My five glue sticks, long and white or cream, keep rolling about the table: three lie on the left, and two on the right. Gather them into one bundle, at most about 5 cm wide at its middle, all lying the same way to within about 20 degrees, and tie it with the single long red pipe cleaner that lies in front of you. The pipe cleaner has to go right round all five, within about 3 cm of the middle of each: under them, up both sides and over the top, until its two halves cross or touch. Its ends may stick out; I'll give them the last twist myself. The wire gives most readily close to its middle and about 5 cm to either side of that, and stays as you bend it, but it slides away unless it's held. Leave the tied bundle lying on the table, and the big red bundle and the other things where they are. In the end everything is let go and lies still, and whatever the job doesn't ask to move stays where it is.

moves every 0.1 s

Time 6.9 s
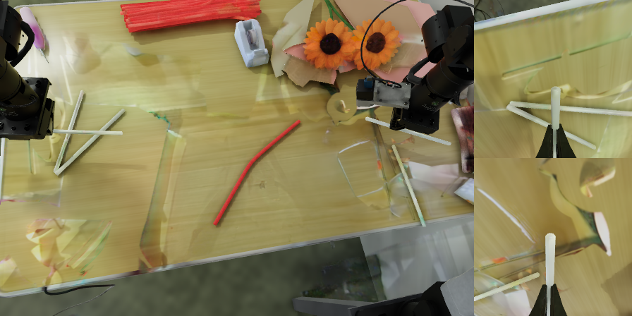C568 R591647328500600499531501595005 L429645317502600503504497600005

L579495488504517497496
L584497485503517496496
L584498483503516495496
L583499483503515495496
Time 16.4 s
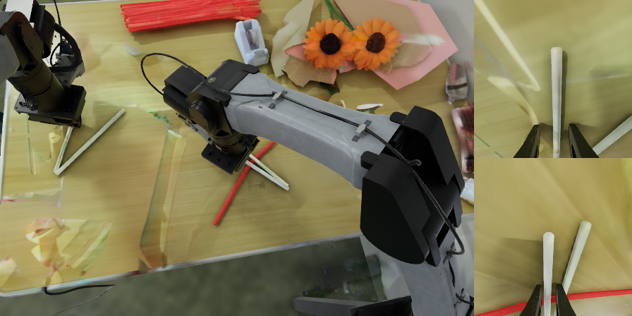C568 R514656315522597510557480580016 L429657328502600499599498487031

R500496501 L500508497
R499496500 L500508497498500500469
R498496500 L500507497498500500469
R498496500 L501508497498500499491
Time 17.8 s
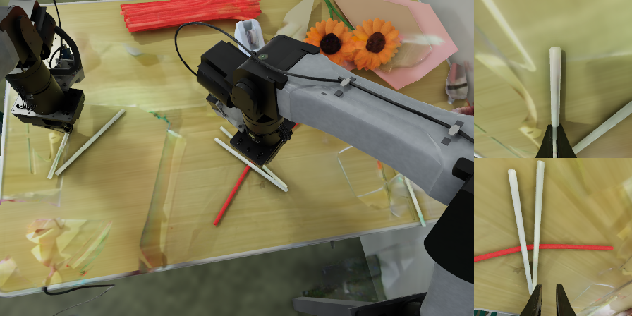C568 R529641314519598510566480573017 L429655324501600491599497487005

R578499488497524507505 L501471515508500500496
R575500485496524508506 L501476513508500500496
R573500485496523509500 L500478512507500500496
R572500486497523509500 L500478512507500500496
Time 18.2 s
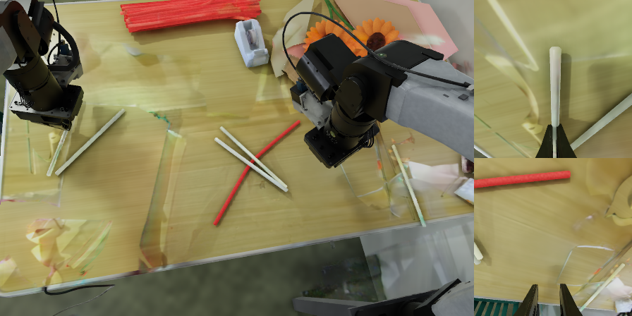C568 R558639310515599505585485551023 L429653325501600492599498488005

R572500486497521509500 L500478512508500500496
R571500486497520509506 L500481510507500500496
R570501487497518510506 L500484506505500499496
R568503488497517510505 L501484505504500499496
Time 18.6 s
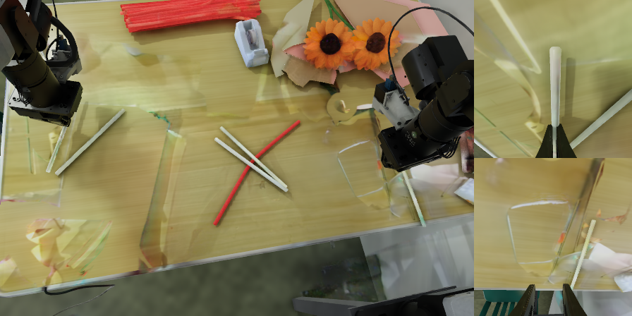C568 R586637306508600501596492525029 L429652326501600494599498488005

R567504488497517510500 L501486505504500500496
R542518491498509509500 L501488504504501500496
R517531494498502507500 L500492502
R498527496497497506500 L500496499
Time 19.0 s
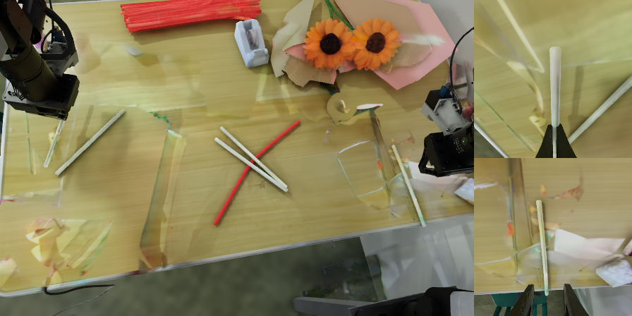C568 R602641304504600501599496512031 L429648328501600498599499488005

R493517496496497505500 L500501498
R495512498497498505500 L500504498
R495512498497499505500 L500504498
R495511497496500504500 L501504498
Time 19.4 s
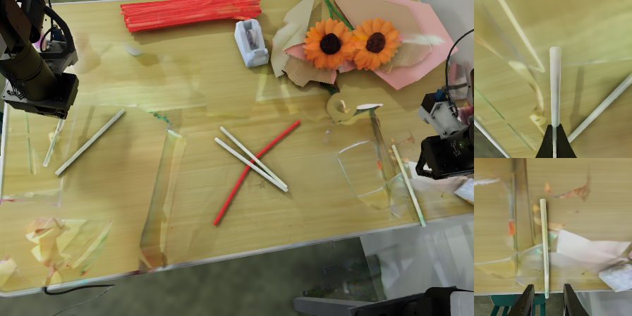C568 R602642304503600501599497514031 L429648328501600498599499488005

R495511498496500504500 L501504498
R496509498497500503500 L500504498
R497506499 L500503498
R499502499 L500504498
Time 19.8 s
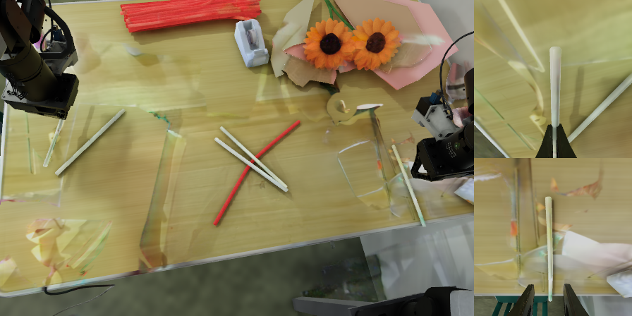C568 R600645303500600498599500514031 L429648327501600498599499488005

L500503498
L500502499
hold
hold
R500513500 L519498494500492498496
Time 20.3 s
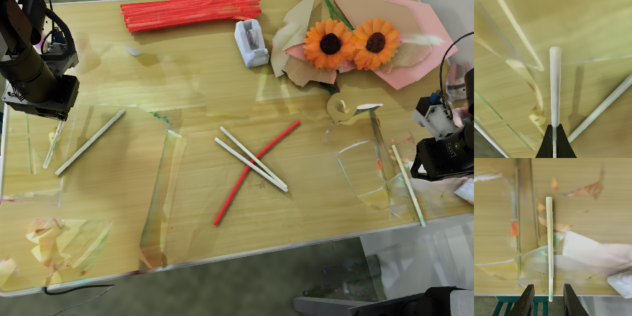C568 R601645304500600499599500514031 L429649327501600497599498488005

R500525500500498500500 L537495488500485497496
R500529497 L560490481502474495496
R500526496 L577482480504467494496
R500521498 L583479476504462492496
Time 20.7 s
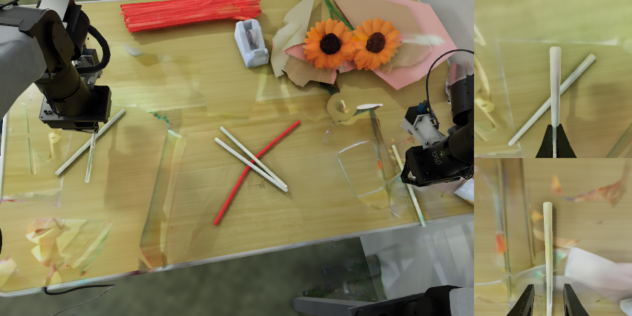C568 R601654304500600499599500515031 L448647320505600498600495506005

R500520498 L582480476503458492496
R499513498 L579484474501456492496
R499508498 L579486474501454492496
R499508497 L579486473501454491496
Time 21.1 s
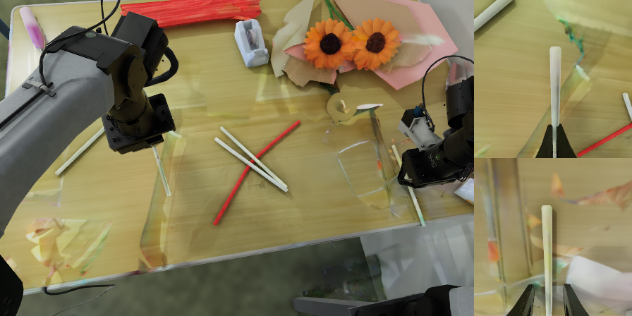C568 R601656304500600499599500516031 L476643311511599505591488539005

R499508497 L578485473501453491496
R499508497 L576485474500453491496
R499508497 L574487476500453492496
R499508497 L554500492500463494496
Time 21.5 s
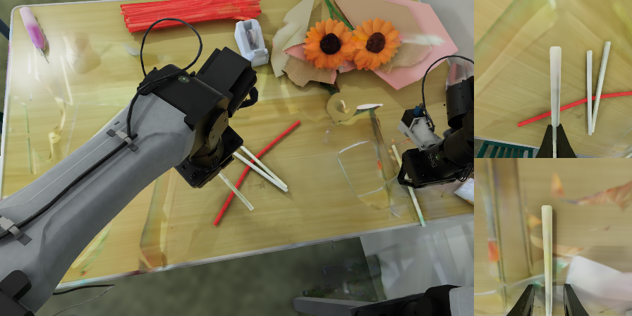C568 R601656304500600499599500516031 L503639299517598509570482569005

R499508497 L537511510502472496496
R499508497499500500469 L515517516501482499496
R499508497499500500469 L501518513499488503496
R500507493497500500491 L499510509500493502496
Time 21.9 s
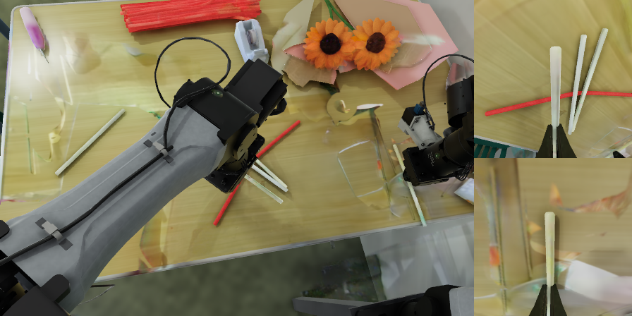C568 R601656305500600502599500516005 L510642300518598512557480579005

R500505492496500500500 L500505509501495502496
R499505492496500500500 L500504509501496502496
R499505493496500500500 L500504509502496502496
R499505493496500500496 L499505506501497502496
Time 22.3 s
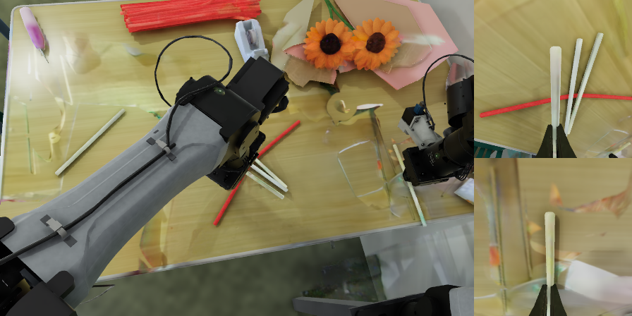C568 R601656305500600502599500516005 L510642302517598514555479581005

R499505493497500500496 L499505503
R500495493497500500496 L500502502
R499484493496500500496
R500474495
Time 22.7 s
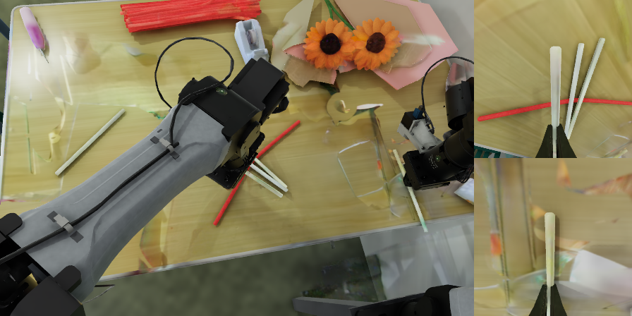C568 R600656301499600495599502516005 L510643302515598514554480581005

R502464505
R503468513507500498496
R503476515508500498496
R502484511506500498496
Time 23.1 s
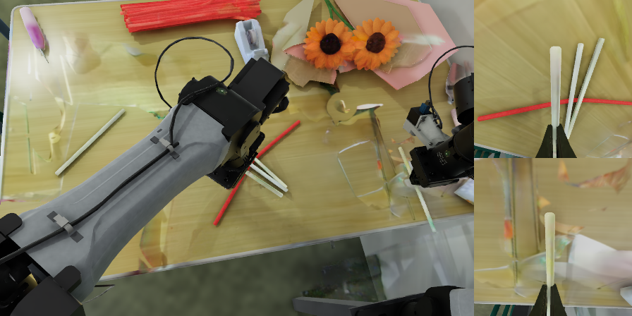C568 R600651301499600495599502516005 L510643302515598514554480581005

R502487509505500498496
R502487509504500498496
R502487509504500499496
R502489508504500499496
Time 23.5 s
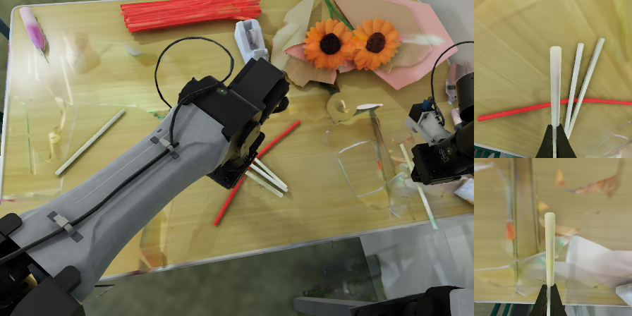C568 R600649303499600497599502516005 L510643302515598514554480581005

R502492505503500499496
R501496502
hold
hold
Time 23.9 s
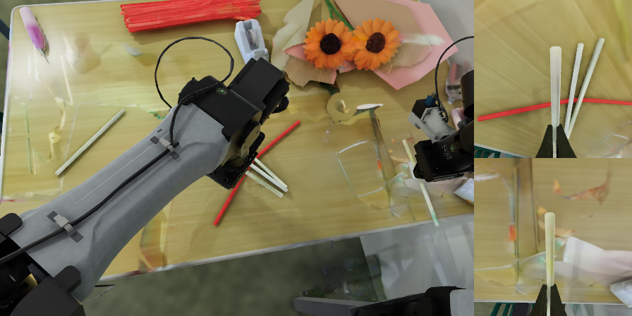C568 R600647304499600499599501516005 L510643302515598514554480581005

hold
L504507505
L508513510
L511521513
L510525513
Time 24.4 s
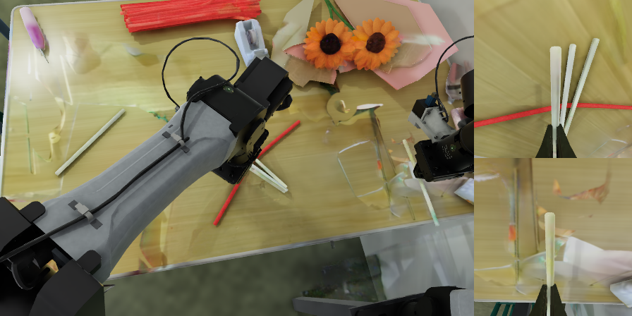C568 R600647304499600499599501516005 L512647306516598515554479581005

L507522510
L505517507
L504513504
L503513504
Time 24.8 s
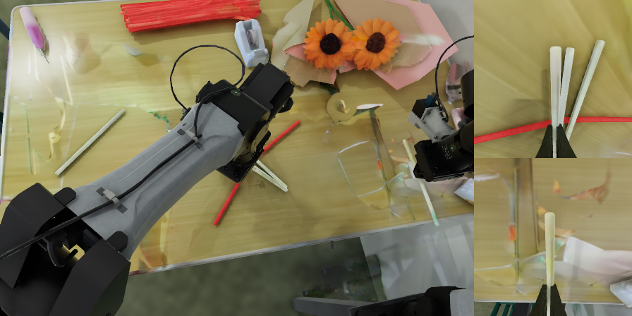C568 R600647304499600499599501516005 L514652308516598515554479581005

L502510502
L501508500
L500505499
L500504500
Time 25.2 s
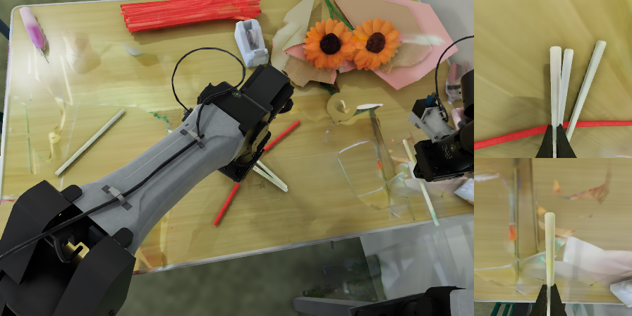C568 R600647304499600499599501516005 L515654308516598515554479581005

L500504499499500500514
L500503499499500500510
L500501499499500500506
hold
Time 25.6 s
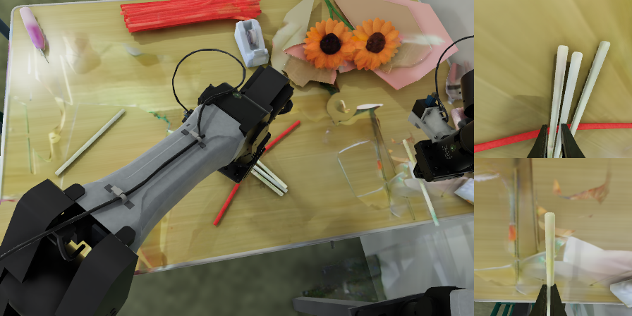C568 R600647304499600499599501516005 L515655308515598514554480581015

hold
hold
hold
hold
hold
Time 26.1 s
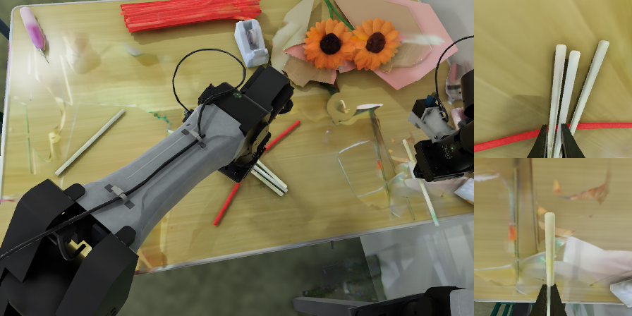C568 R600647304499600499599501516005 L515655308516598514554479581015

R481498499501495499496 L499488499
R462496499501491497496 L498477498
R439493497502486496496 L492468500501505500500
R429493494502485495496 L486464503502509500500
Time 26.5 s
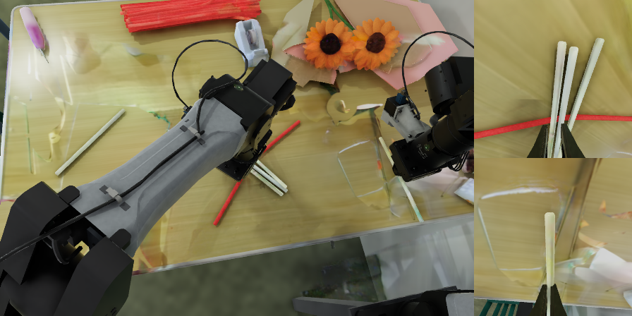C568 R586646304502600500595498531005 L513651307514598511556483581015

R425492493502486495496 L461467508503526501500
R426491496503487494496 L442467516505540501500
R425491500504487494496 L424469517505553503507
R426495499502487493496 L417477513503561506507
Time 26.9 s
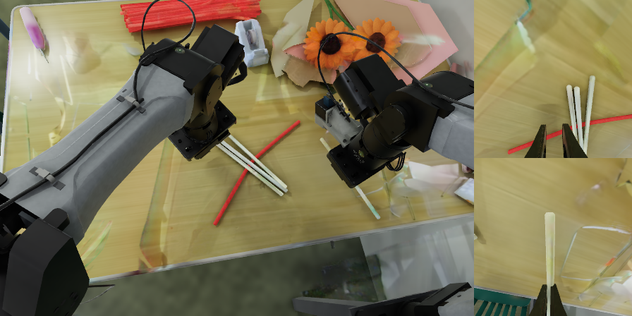C568 R557641303506600505585493553005 L494645313514599506579485560020

R427497497502487493496 L419483509502567507507
R426497499503487493496 L422485508503570506500
R425496500503486493496 L424483512504572505505
R425497500503486493496 L423480514505572505500
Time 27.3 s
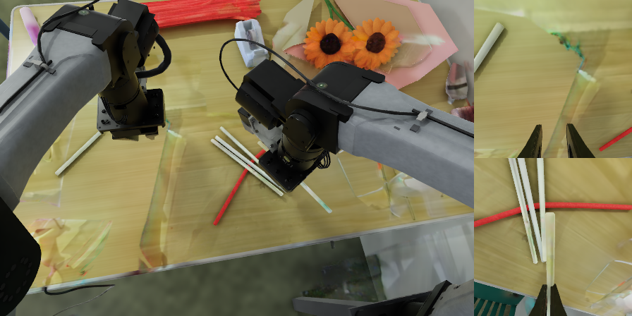C568 R530638302510599508572487569005 L465643317509600496600492504027

R425498501504485493496 L425482517506571505505
R425499501504484493496 L425489516504570507500
R453513507504489495496 L448507510503553506500
R480527513503494497496 L471525505501535505500
